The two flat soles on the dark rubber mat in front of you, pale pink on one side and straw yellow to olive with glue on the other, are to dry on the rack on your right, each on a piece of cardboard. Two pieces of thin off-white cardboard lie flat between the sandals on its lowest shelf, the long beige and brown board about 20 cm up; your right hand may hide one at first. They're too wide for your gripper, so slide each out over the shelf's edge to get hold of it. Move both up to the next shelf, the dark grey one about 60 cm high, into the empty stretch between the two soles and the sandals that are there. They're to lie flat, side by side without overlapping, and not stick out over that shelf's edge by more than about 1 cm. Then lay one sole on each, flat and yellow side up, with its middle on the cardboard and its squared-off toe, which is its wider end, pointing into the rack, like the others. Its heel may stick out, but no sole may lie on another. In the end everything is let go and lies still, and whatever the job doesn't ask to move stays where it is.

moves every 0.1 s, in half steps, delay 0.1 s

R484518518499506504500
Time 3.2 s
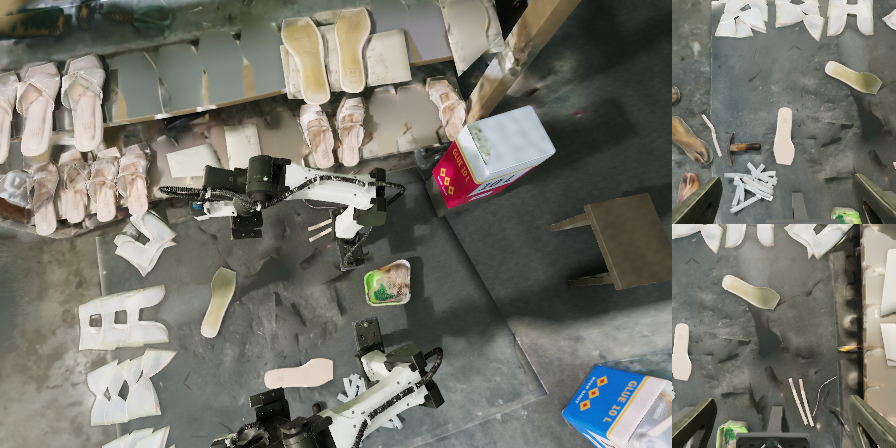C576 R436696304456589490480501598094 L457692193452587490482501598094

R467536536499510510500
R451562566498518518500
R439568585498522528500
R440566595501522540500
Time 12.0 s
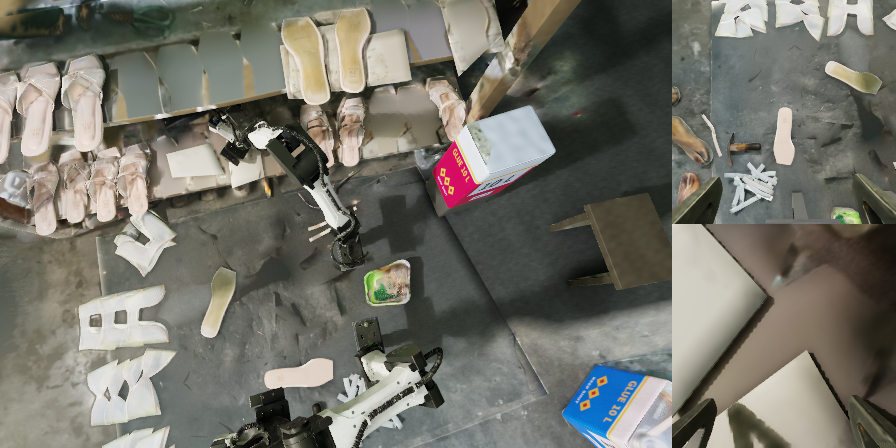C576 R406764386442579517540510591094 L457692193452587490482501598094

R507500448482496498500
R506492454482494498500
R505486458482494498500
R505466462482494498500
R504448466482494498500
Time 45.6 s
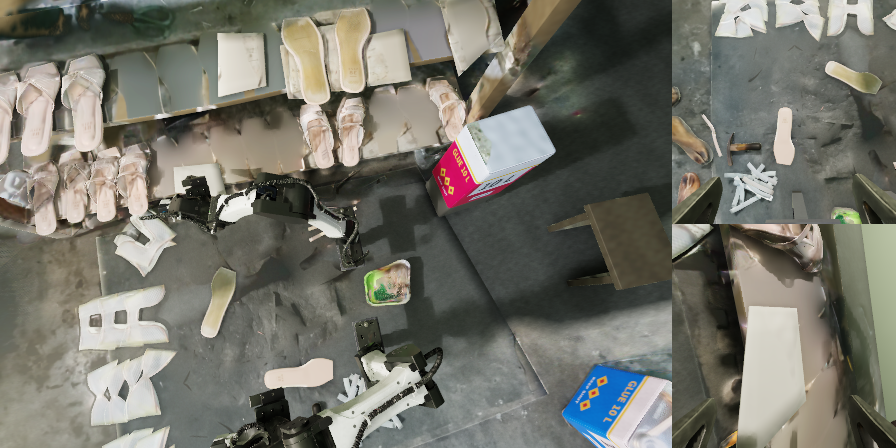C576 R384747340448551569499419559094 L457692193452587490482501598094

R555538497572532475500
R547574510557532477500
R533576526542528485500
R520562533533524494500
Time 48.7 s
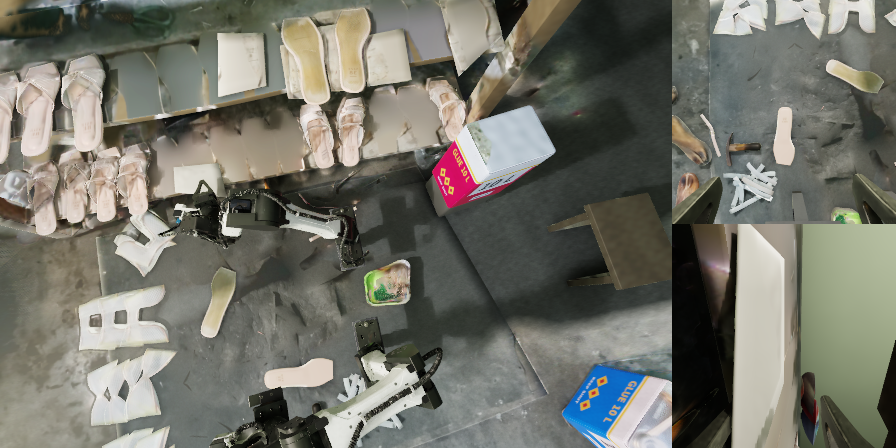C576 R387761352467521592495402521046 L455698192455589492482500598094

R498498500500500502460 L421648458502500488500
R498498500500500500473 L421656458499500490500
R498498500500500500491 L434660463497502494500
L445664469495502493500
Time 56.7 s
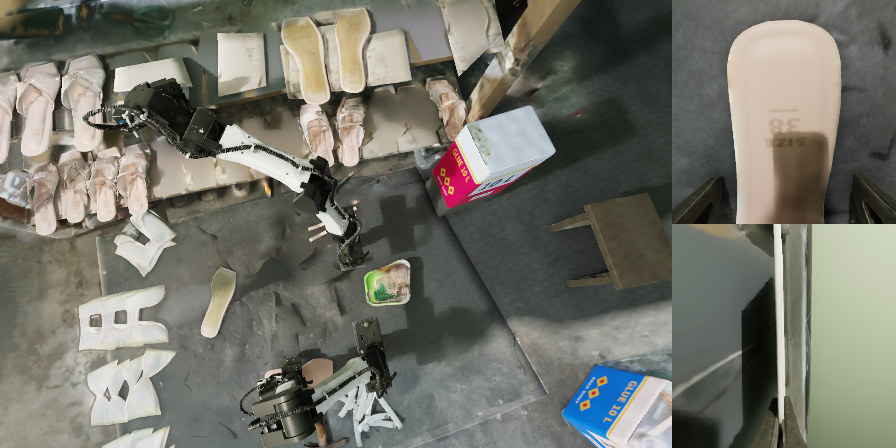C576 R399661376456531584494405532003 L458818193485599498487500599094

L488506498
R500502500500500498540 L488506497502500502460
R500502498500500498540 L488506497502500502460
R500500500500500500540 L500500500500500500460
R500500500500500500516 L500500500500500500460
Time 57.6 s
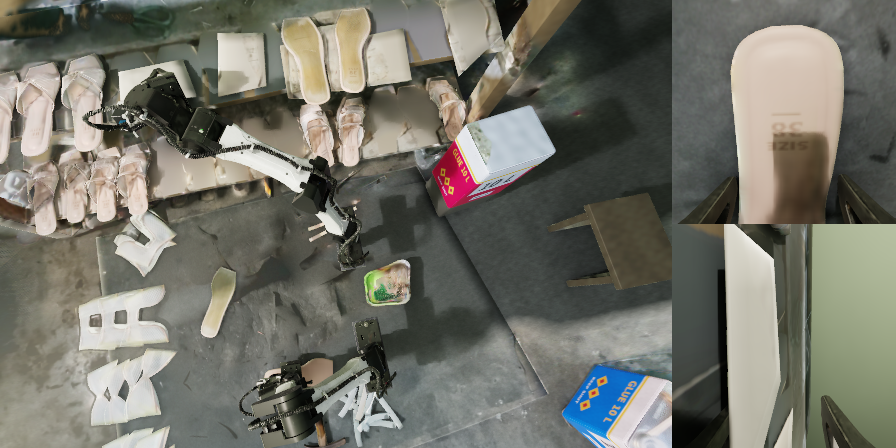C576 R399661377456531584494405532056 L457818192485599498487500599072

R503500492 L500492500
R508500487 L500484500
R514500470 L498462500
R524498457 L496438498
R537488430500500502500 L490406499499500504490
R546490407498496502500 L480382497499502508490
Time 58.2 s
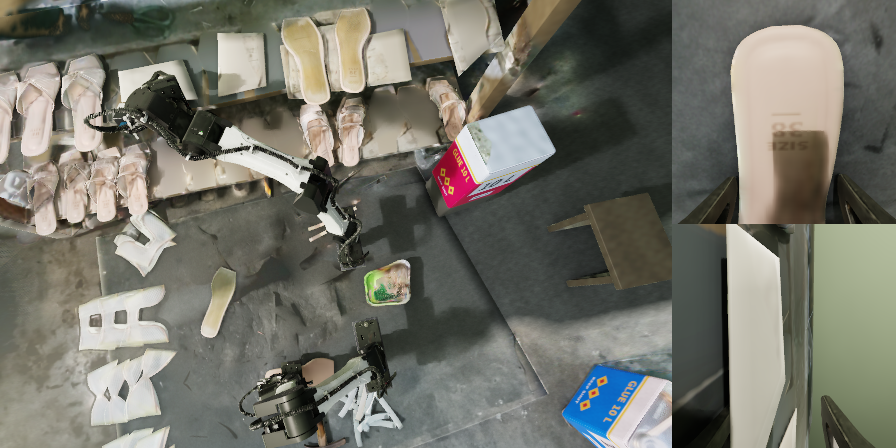C576 R399663374456531584495405532056 L457813192485599498487500599072

R537500382489488507500 L459384509504508517490
R532512371482482512500 L447394523511514524490
R516534355468472516500 L418410546519526541490
R504552343457464519500 L386414560523536557490
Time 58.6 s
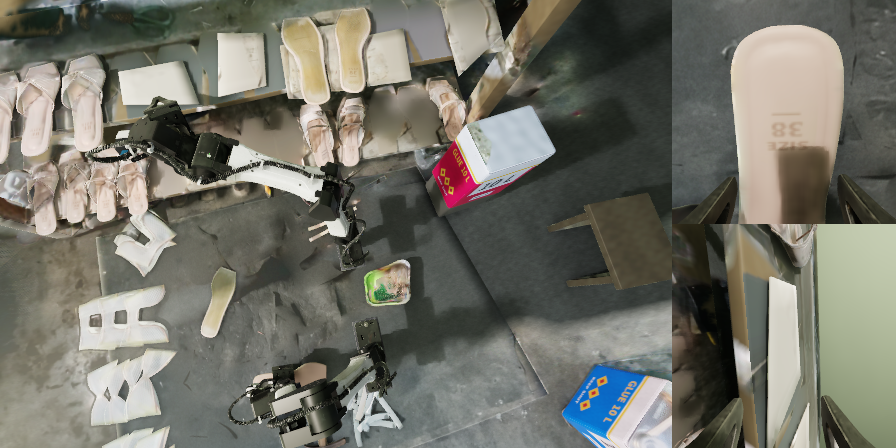C576 R399665355446533577497408538056 L450798193474597499492499600072

R501562331447456521500 L356402572525546576490
R502568323439452520500 L331384579525554592490
R515564320433454520500 L326356587523562604490
R521558317431454519500 L329334591520568611490
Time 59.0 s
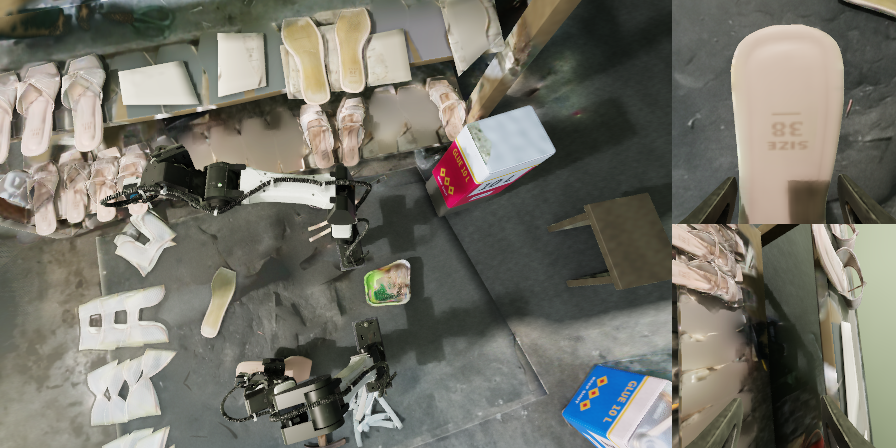C576 R397678329429546553492420560056 L434791204450584519515487598072

R535556319428458515500 L350316600516574615490
R543554318426458511500 L370302604513578619490
R557550324425460505500 L405298611509582618490
R569550325424462498500 L431296612505586618490
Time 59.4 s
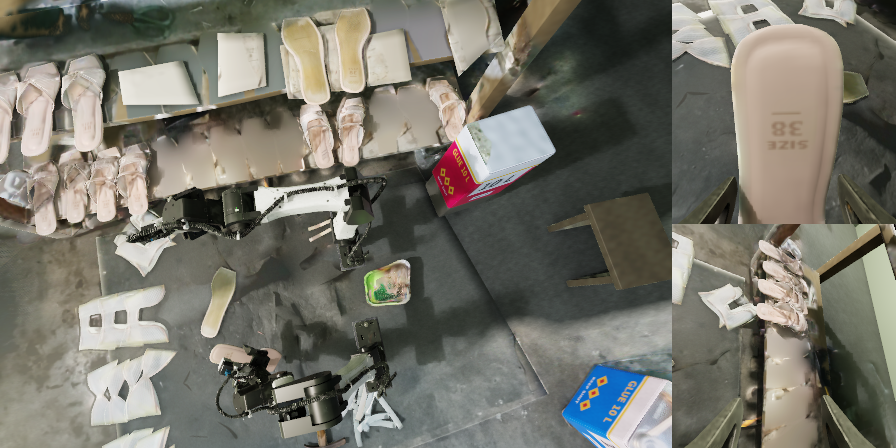C576 R402692302421557520479443580056 L417772218428553545550494587072

R584550331424464492500 L468304613499588617490
R595550337425464486500 L496314612495588616490
R608552346428466479500 L524340600493582606490
R617552354429468475500 L539362588490576597490
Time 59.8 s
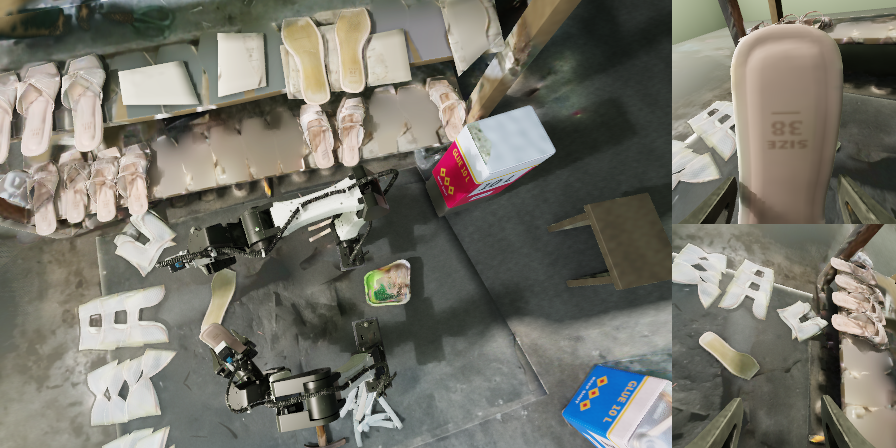C576 R414704278426565486461475589056 L413751233433519572574523563072

R609548371437472472500 L538390563490560579490
R599546386443474471500 L534414547490546563490
R566534410456482478500 L525440529492532543490
R546526427468486486500 L514456516494522531490
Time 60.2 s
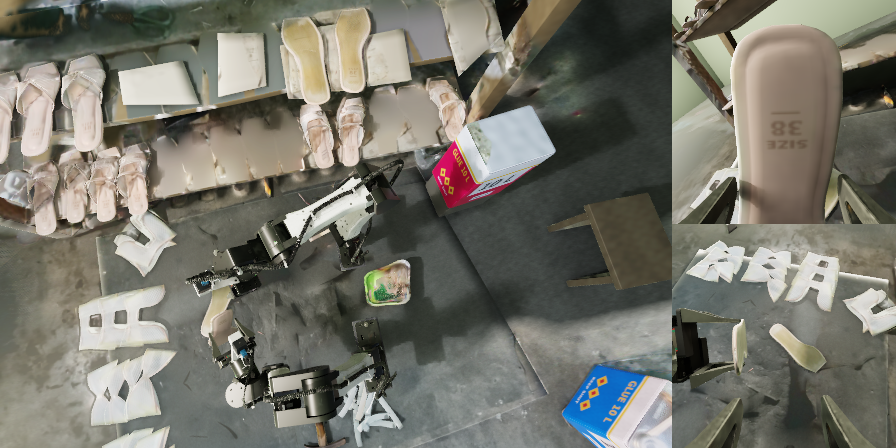C576 R428715261440570461450505586056 L418741241448505585577546545072

R525510449478490495500 L507464509497514524490
R511502463486492500500 L503468506498510518490
R507498475490494501500 L501474504498508516490
R508500481494492499500 L501476504498508514490
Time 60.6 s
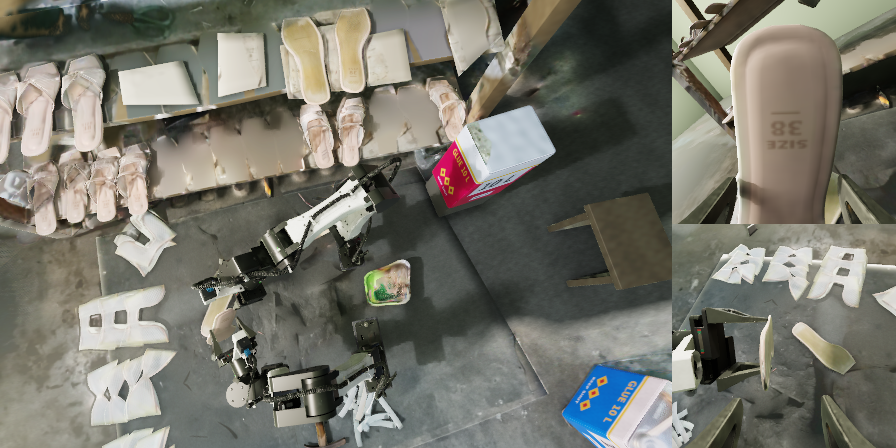C576 R429716256441567455449513585056 L419739242451503587576550541072

R514504484496492499500 L499478504498506512490
R516504486498492498500 L502484502499504508490
R516504488498492498500 L502492500
R516504488500492498500 L500496500
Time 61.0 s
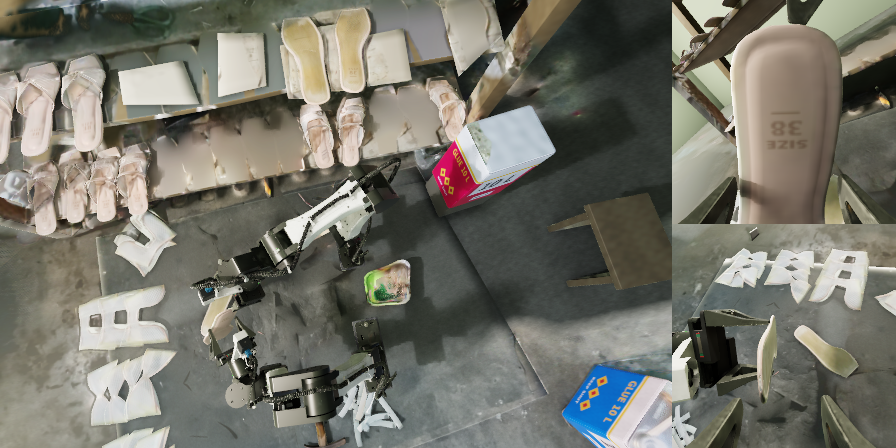C576 R429716255441566454449514585056 L419737242453501588574554539072

R515504490500494498500
R511504493
R506502499
R504500502
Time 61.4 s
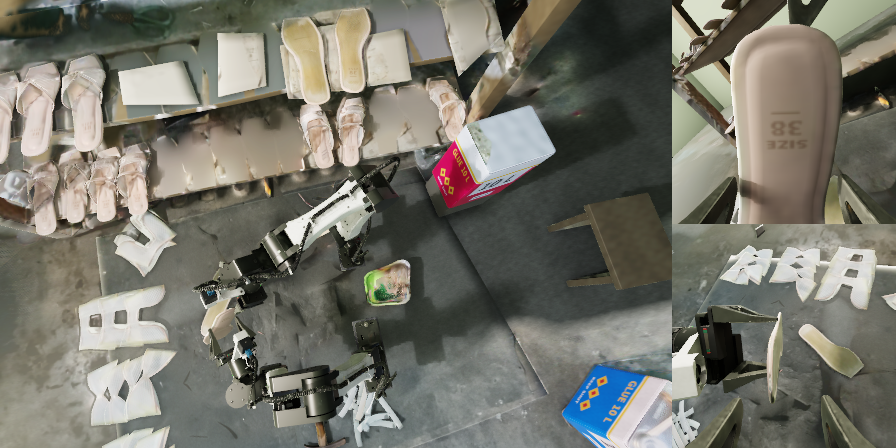C576 R430717254443567452447515583056 L419737242454501589574555538072

R504498502
hold
hold
hold
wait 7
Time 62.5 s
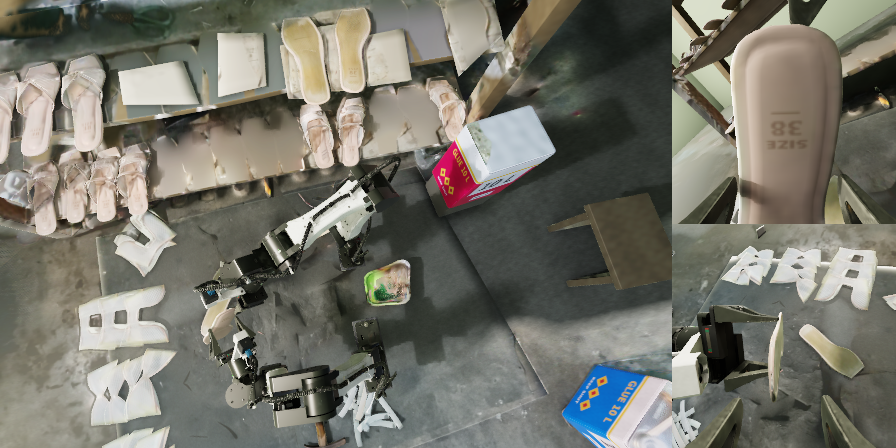C576 R431717254443566452447515583056 L419736242454501589574555538072

hold
hold
hold
hold
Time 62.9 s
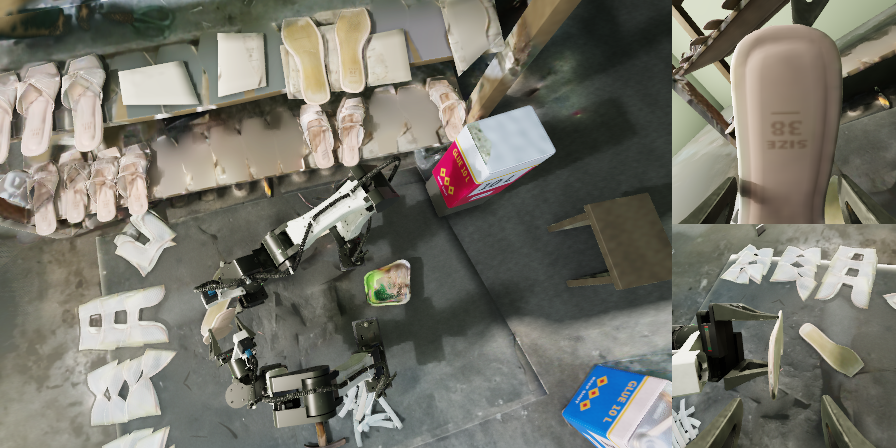C576 R431717254443567452447515583056 L419736242454501589574555538072

R486516486500500500495
R473530474500500500495
R462544463500500500492
R453552456500502502492
R460538465498502504492
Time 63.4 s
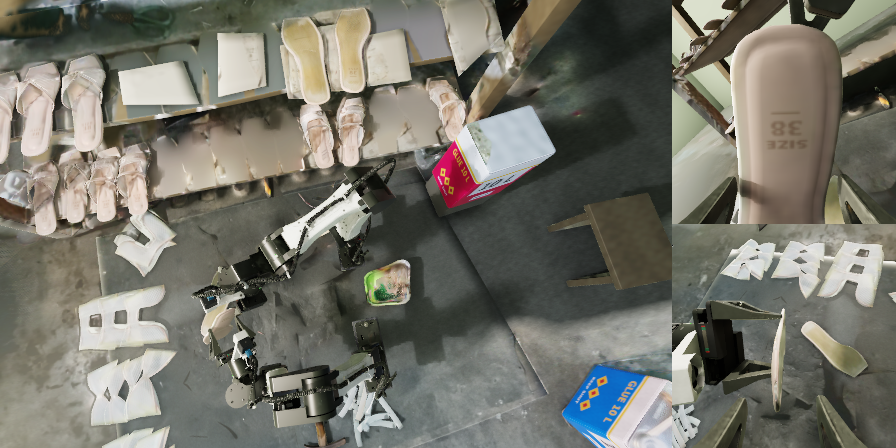C576 R429723250446569452445515582046 L419736242454501589574555538072

R465518475495504507492
R469502488495506509492
R473500491497506508492
R477504493498506504492
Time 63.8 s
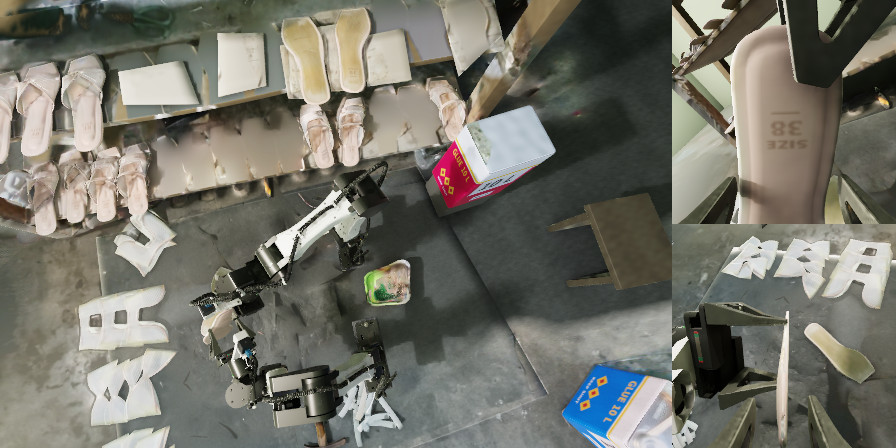C576 R428724248446568451444515582035 L419737242454501589574555538072

R480508495499506504492
R478506495498506504492
R478508495499506504492
R482508496500504502492
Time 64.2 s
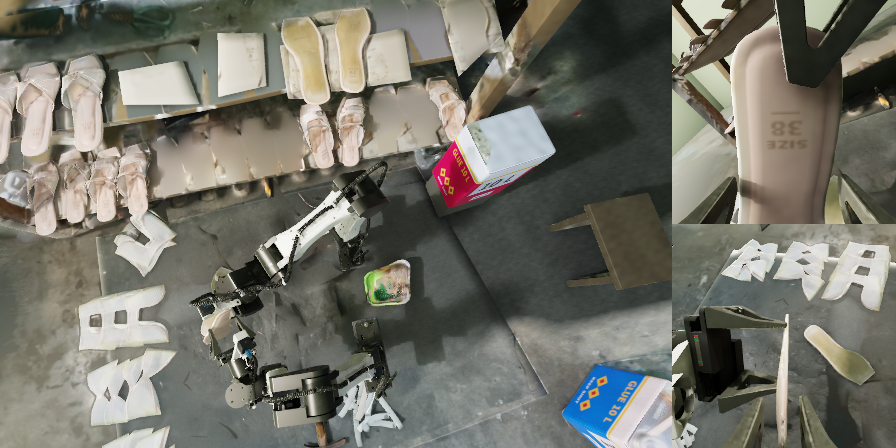C576 R426724247445567451445515582023 L419737242454501589574555539072

R488504498500504502492
R494500499498502502492
R498498500498500502493
R500500500500500500494
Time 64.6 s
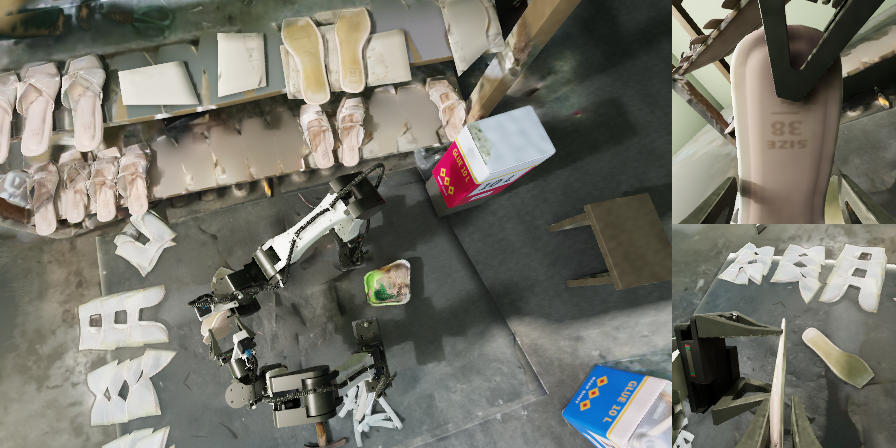C576 R425725247443567452446515583011 L419737242454501589574554539072

R502500502500500500495
R501500504500500498495
R499500504500500498495
R501500504502500498495
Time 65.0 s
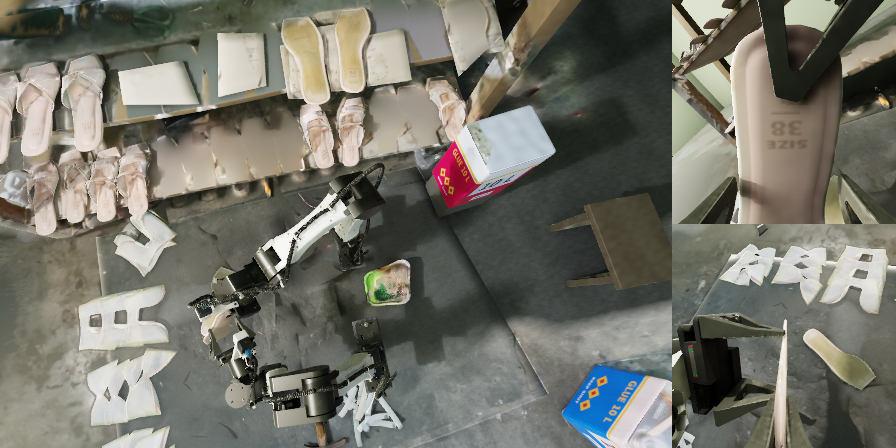C576 R425725246443566451446515583006 L419737242453501588574554539072

R502500502502500500495
L500498500500500500523
L500498500500500500523
L500498500500500500521
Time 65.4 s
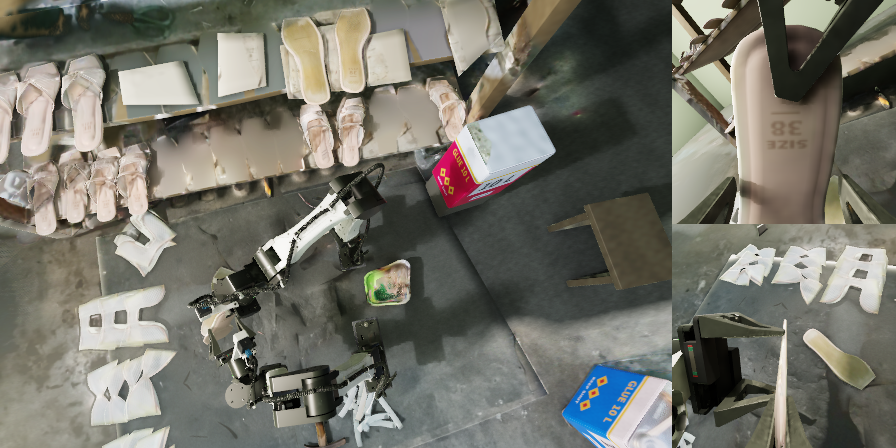C576 R425725246443566451446515583006 L419737242453501588574554539093

hold
hold
hold
R501498504 L503498492
R501498504 L508498487
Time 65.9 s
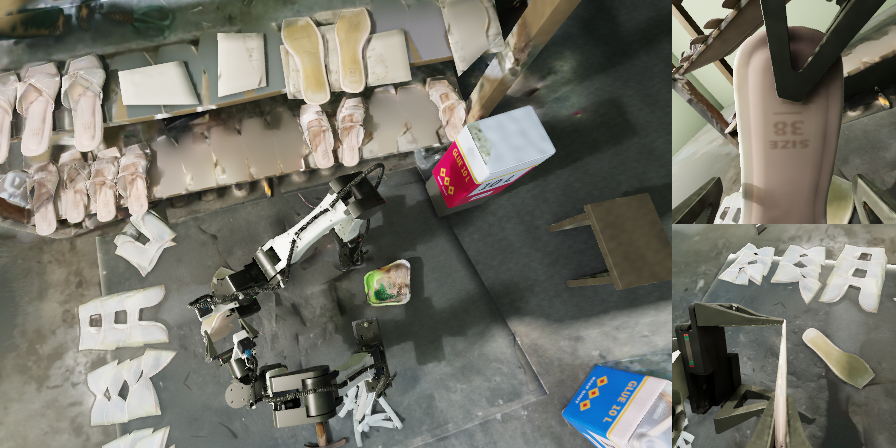C576 R425725247443567452446514583006 L419736242453501588574555539093

R502490516 L516500468
R502484529 L525502447500498498500
R500468546505498507495 L531504413500492498500
R501450559508496515495 L537508396501490496500
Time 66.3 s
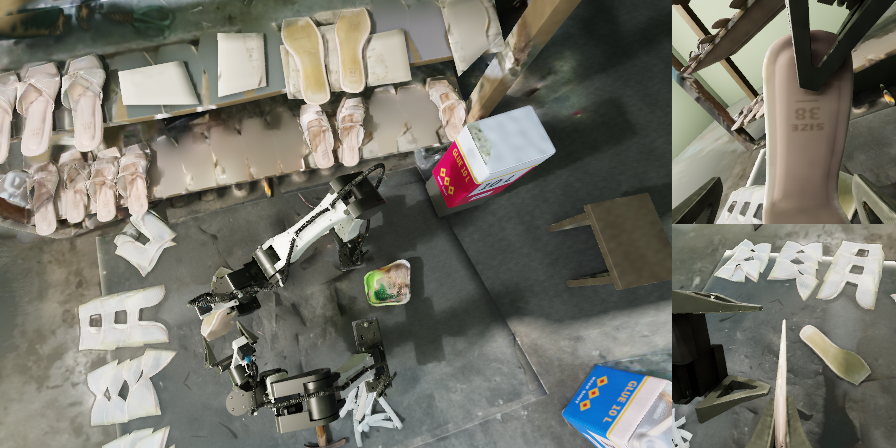C576 R424725251443568455448513585006 L419735234449500586571556542093

R492428560524492533495 L524516388503482490500
R485414559538490549495 L510522390506476485500
R475394557560492566495 L472534422514474471500
R464374564575498578495 L436544446521472460500
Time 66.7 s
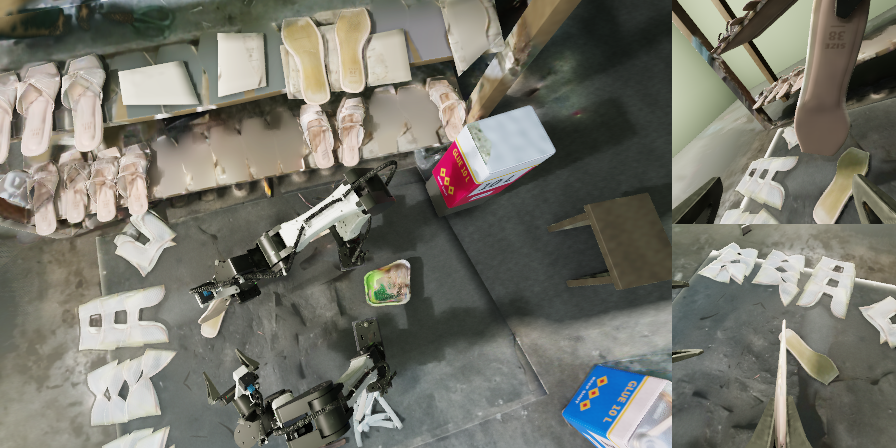C576 R423718260433565463445491583006 L419735215437501577567552553093

R465348572588508584495 L389564484527468443500
R474330575594514587495 L363598515536464424500
R491312590599524581495 L359638549538462408500
R503300603601534577495 L364658557535458400500
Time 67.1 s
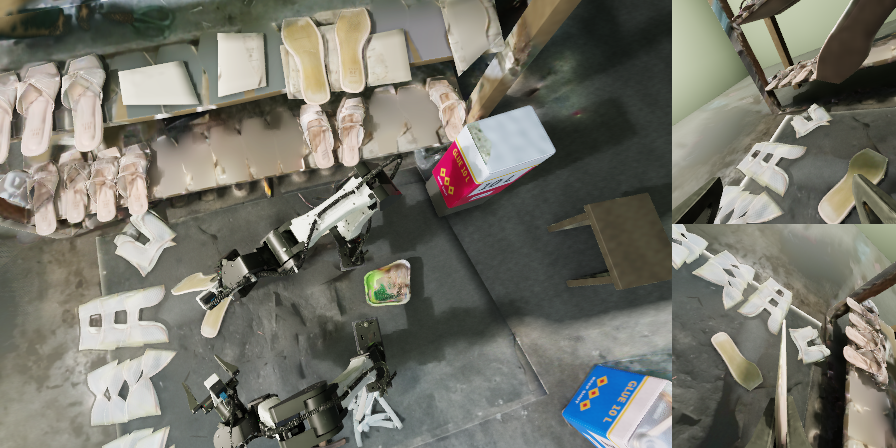C576 R420703270413549490457438566006 L400738216428508569568532566094

R528292616598548567495 L381674564525452396500
R549294625595558558495 L395682565517448395500
R569314636586568541495 L423694579505444396500
R582334646575574528495 L445704586497442395500
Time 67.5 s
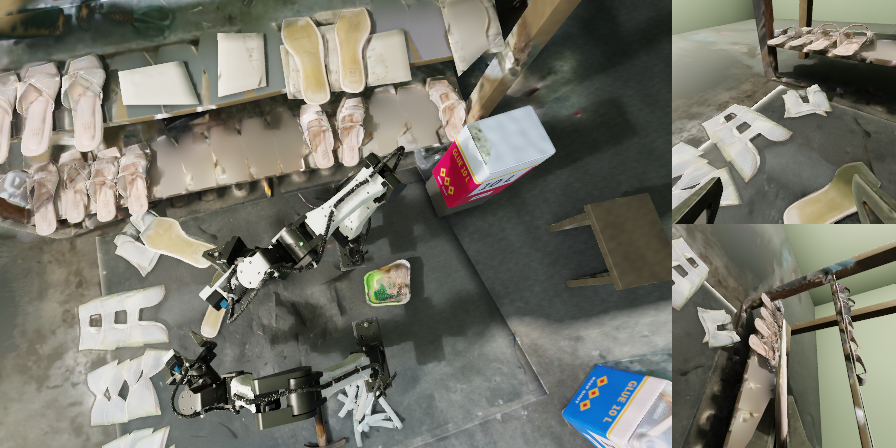C576 R424679285405519524488405529006 L379754230425533557560498580094

R572366650557574515495 L480710592483440397500
R560394651539570507495 L504712593470438399500
R535424652522560503495 L535694577459440412500
R519444654510552503495 L555676559453444424500
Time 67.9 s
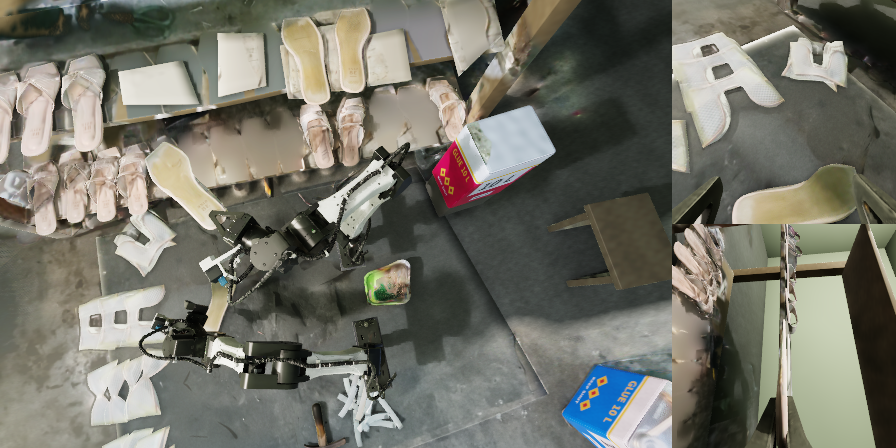C576 R432664306419505558496400504006 L373774252435567536537486592094

R516456647503542506495 L563644524455454440500
R513460637499532508495 L557618497461462455500
R518460625497524510495 L545594476472472468500
R521460622497520512495 L531578464483480478500
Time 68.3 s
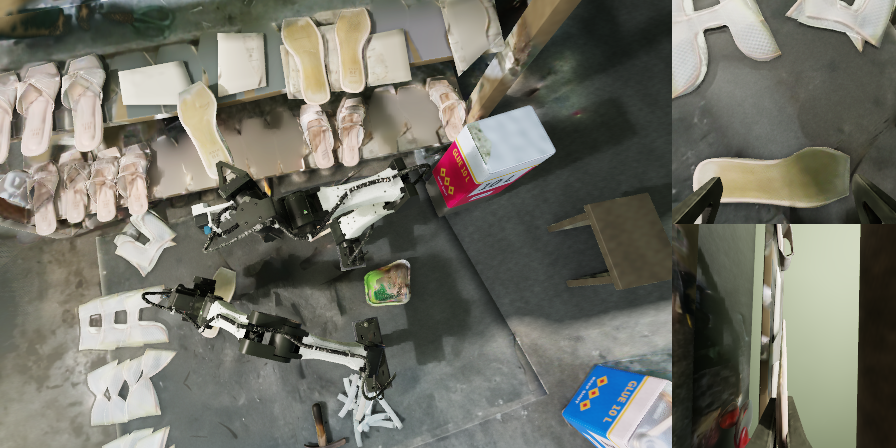C576 R435663334440505580494400502006 L379785261447584514521497598094

R532460615497516512495 L524568469488486484500
R540462612498514512495 L517562480494492487500
R538468598498510512495 L514560484495494489500
R531476589501506510495 L514558488495496491500
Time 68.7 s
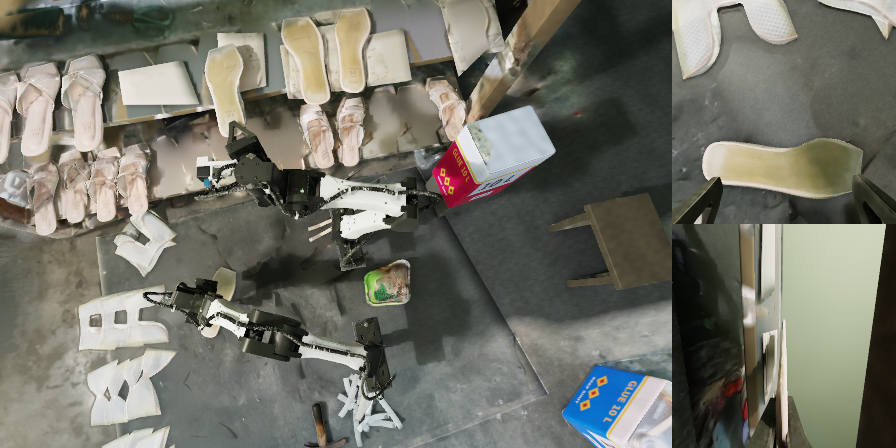C576 R442661356457506590495400504006 L380787259449586509516499599094

R510488566501498510495 L514552488495496491500
R495496554503492510495 L509534491497498494500
R478498531503486510495 L503512494
R471502521503486508495 L496498498
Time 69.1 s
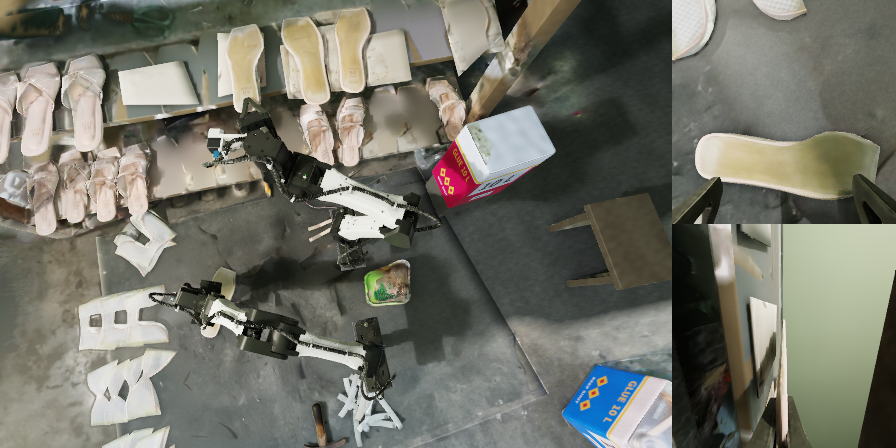C576 R447663367462507592496400506006 L382794257453588507515501599094

R471494506503486508495 L496494499
R476488501505488511495 L496494499
R482484500505490511495 L496494501
R486484500505492511495 L496494501
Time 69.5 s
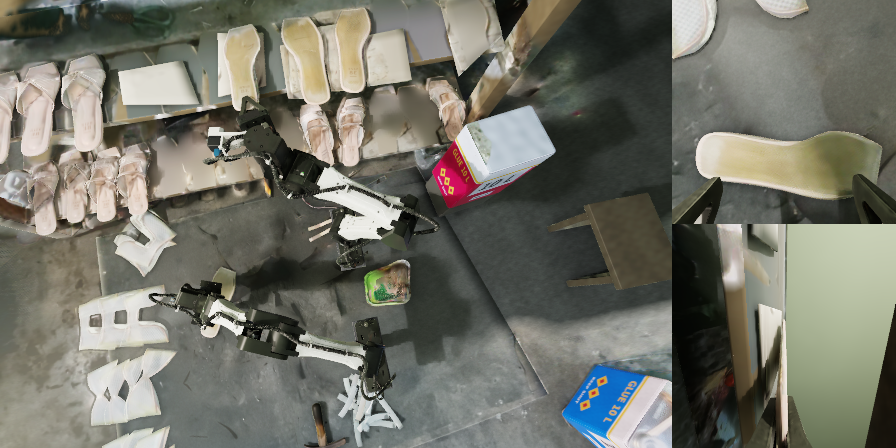C576 R445664368459508591495400506006 L382794257453588506515501599094

R488484500505494511495 L496494501
R488484500505494511495
R490486499503494508495
R492488499503496506495
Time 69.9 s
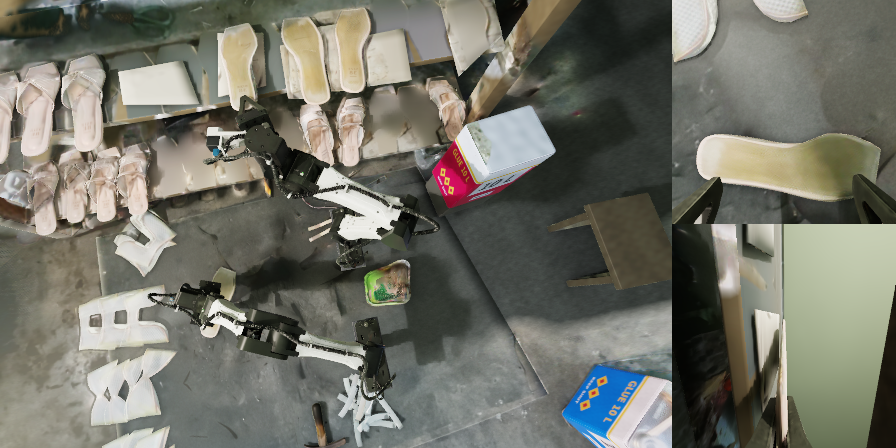C576 R444663368457505590498400505006 L382793257453588507515500599094

R494492499
R498496500
hold
hold
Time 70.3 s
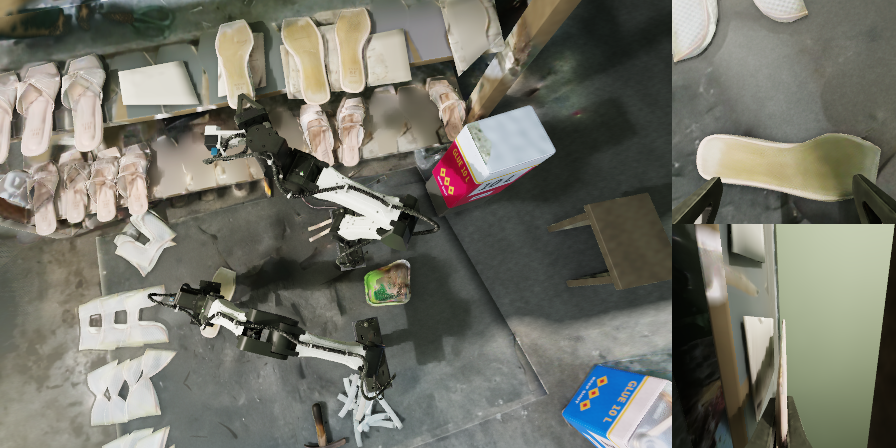C576 R443662368456503590500400504006 L382793257453588507515500599094

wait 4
R500506500 L494518503
R500510500 L485536506499500496500
R500516500 L470558510
R502516500 L468580512499500494500
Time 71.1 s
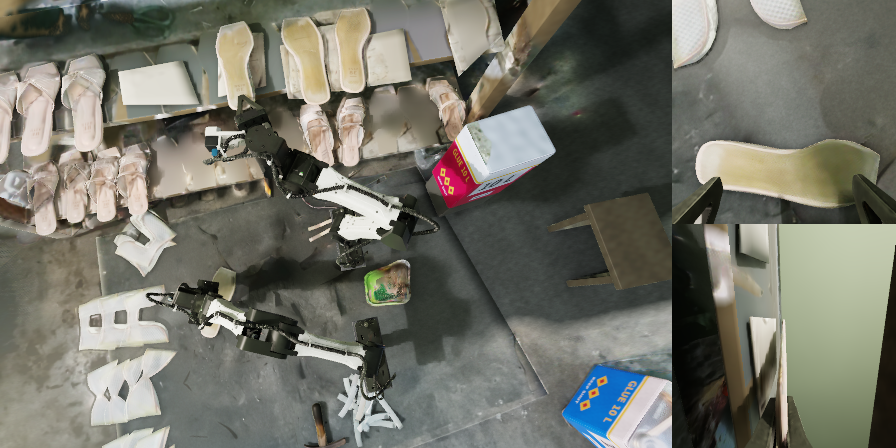C576 R443664368456505590498400505006 L377794258451587507515500599094

R504512499 L475588509499500494500
R506504499 L479586507499500494500
R508502497 L485574506
R508502497 L487564506500500498500
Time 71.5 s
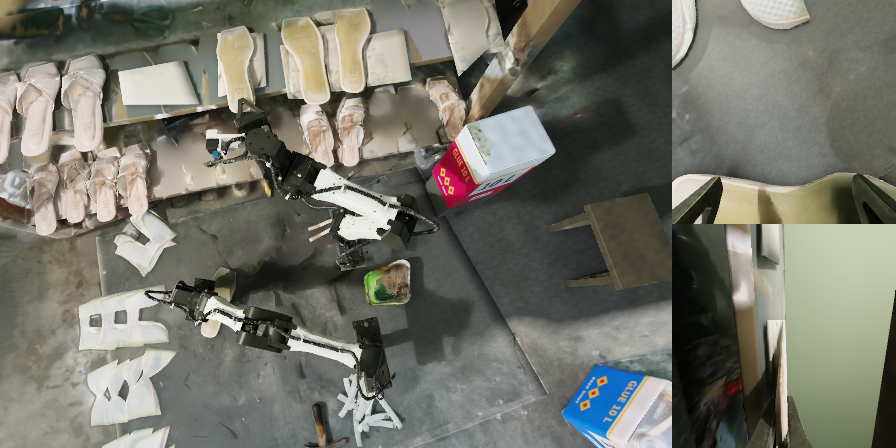C576 R442667369456504590499400504006 L371806260451587507515500599094

R508500497 L498558502
R508498497 L506554501
R508498497 L510548499
R508498497 L508540499
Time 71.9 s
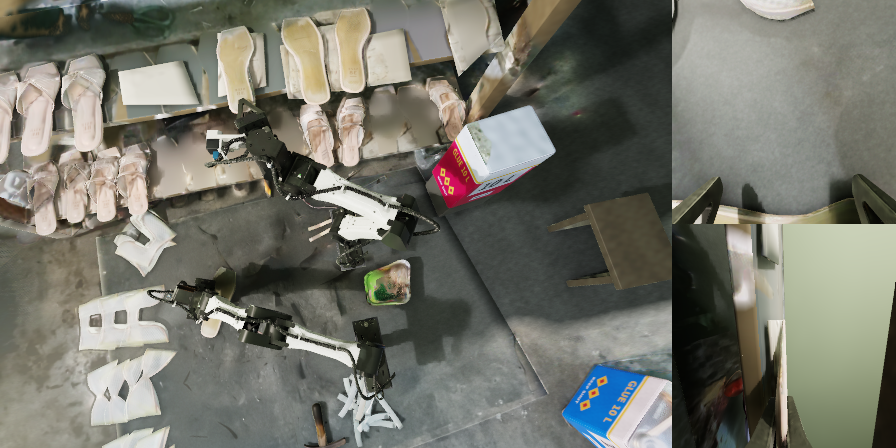C576 R442667369456504590499400504006 L371813260452587507515500599094

R508498497 L504532501
R508498497 L502530502
R508498497 L502528500
R506498499 L502528500
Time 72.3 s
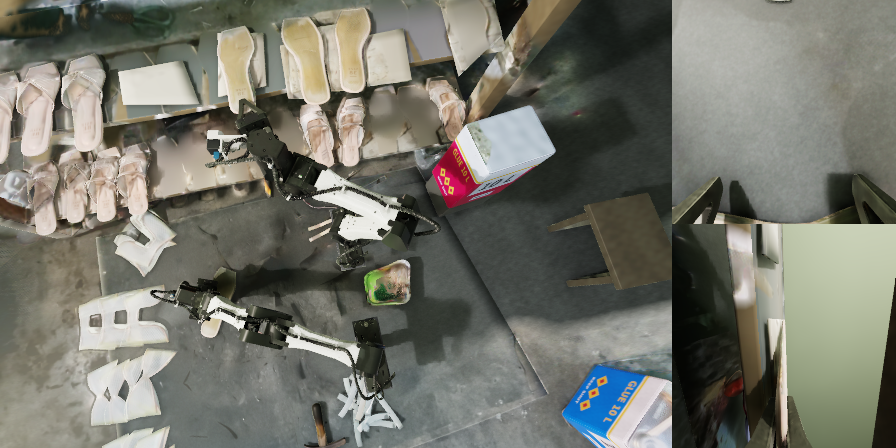C576 R443667368456503590500400504006 L371816260452588507515500599094

L504526501
L502522500
L502518502
L500514502
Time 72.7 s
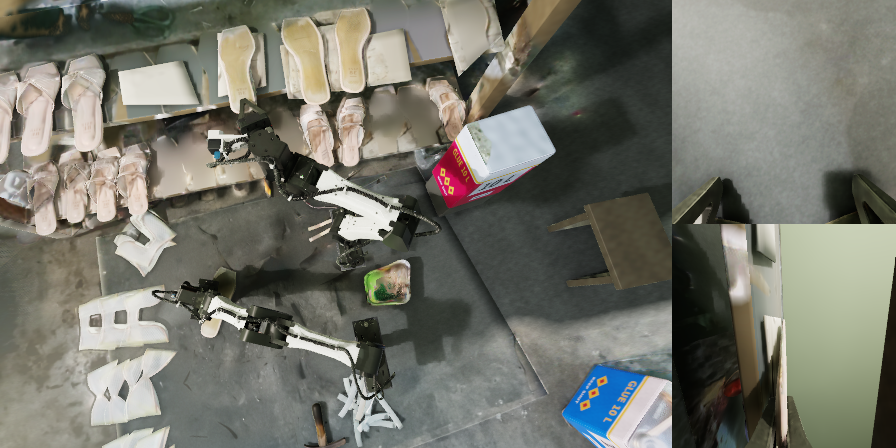C576 R443666368456503590500400503006 L371817260453588507515500599094

L500514502
L500514502
L502516502
L502516500
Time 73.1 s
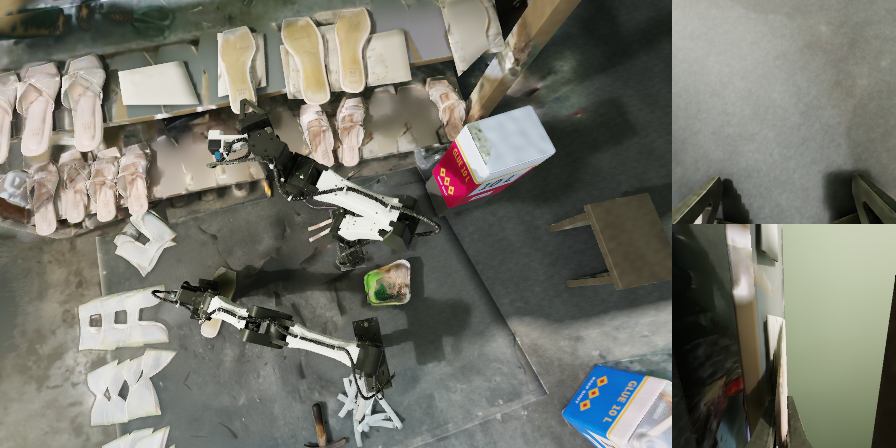C576 R443667368456504590499400504006 L371818260453588507515501599094

L500510502
L502510500
L504510501
L506510499
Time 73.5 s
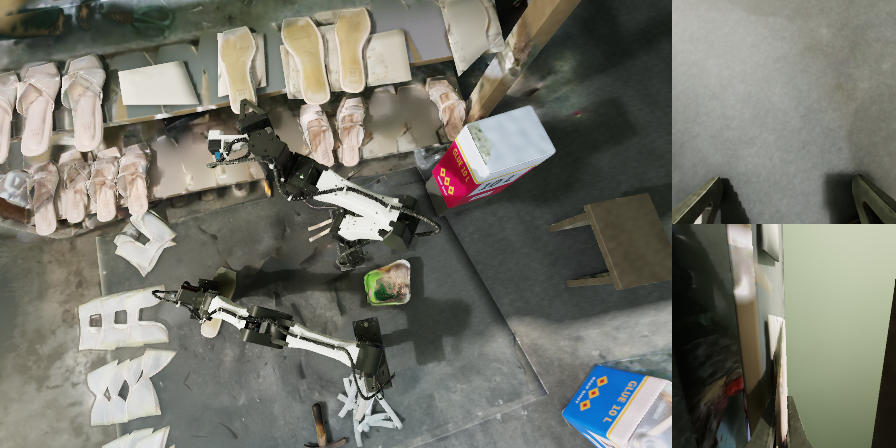C576 R443667368456504590499400504006 L370818260451587507515500599094

L508510499
L508510499
L508510499
R500498500500500500540 L514510498
R500498498500500500540 L521510497
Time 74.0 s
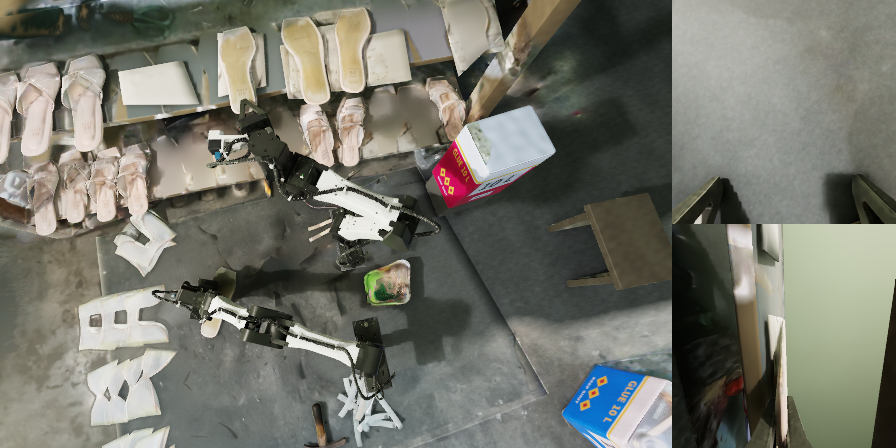C576 R443667368456504590499400504017 L370817260450587507514500599094

R501498496500500500540 L533510496
R503498494500500500527 L549510494499502492500
R508498481500500500520 L564510492498502488500
R514498468500500500507 L576510491498502486500
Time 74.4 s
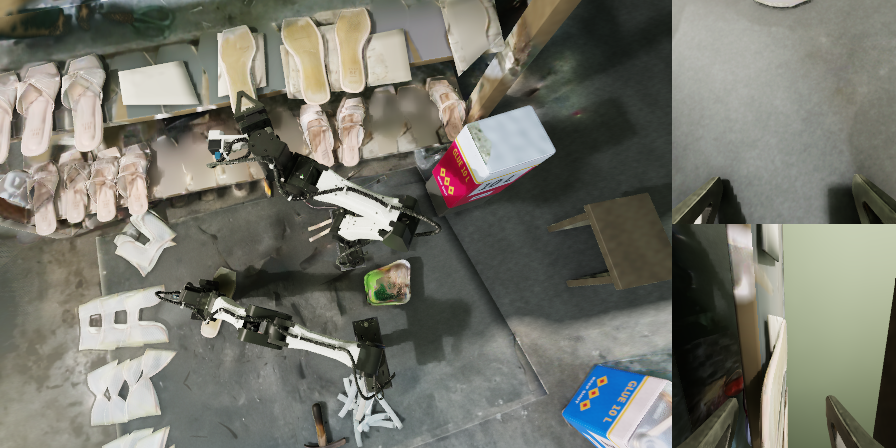C576 R444667368456504590500400504070 L371817259446584507514501599094

R525498447 L582510492498500484500
R531504431 L586510493498500484500
R538514426497506496500 L586510493498500484500
R542524427495510493500 L590510491496502483500
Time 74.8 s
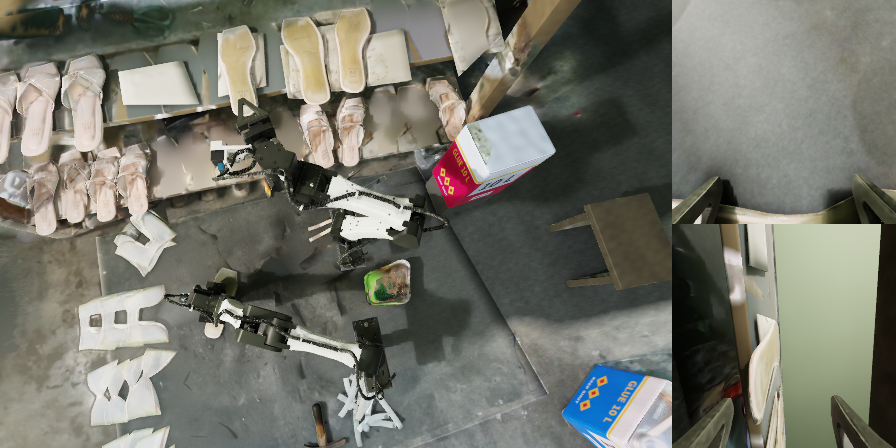C576 R446662357451500587504400502070 L378817257444583507513500599094

R538530438495512489500 L592510493496502481500
R537530450498514488500 L594512494494504481500
R530530470500516488500 L585504497493506479500
R525526481499516490500 L579498498493506479500
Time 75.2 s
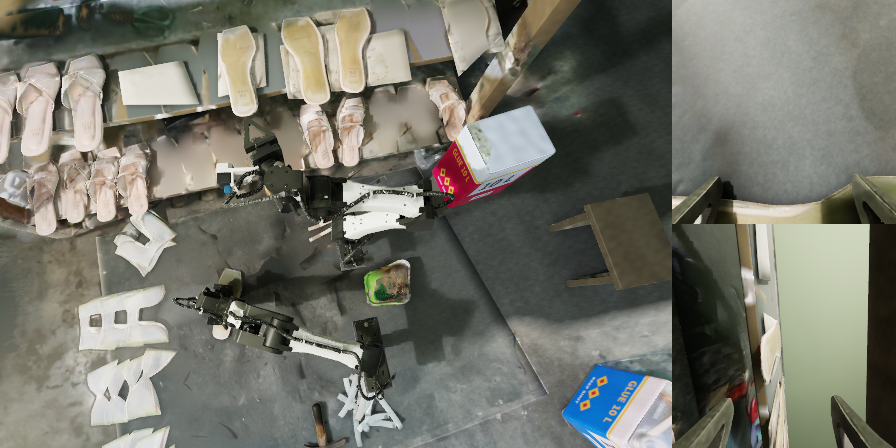C576 R450663346450501587504400504070 L385817256443582508511498599094

R519524492499514490500 L564482500491508479500
R512522498501512490500 L554464501489512478500
R508518501501508492500 L544450502481526475500
R504516499501506492500 L536436503475542475500
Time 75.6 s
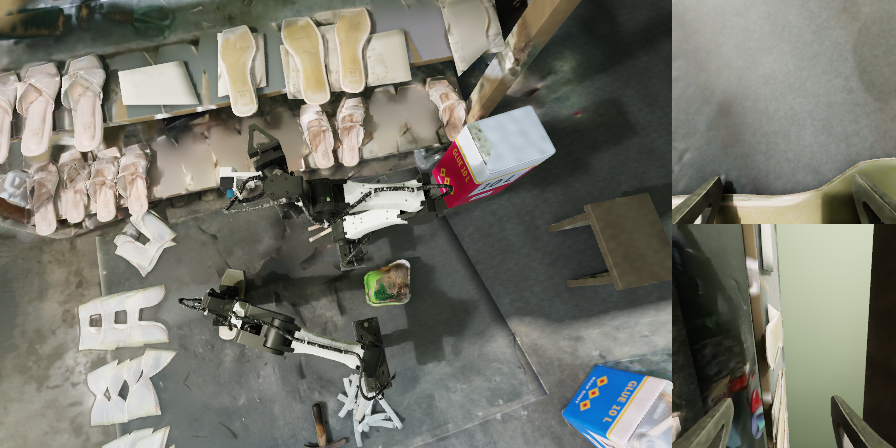C576 R452664345454502589503400504070 L390816255448585507513500599094

R500516498501504492500 L528432504467570474500
R500516498501504492500 L518428502461590473500
R498516498501502494500 L514420504463608473500
R498514498501502494500 L515416496465618471500
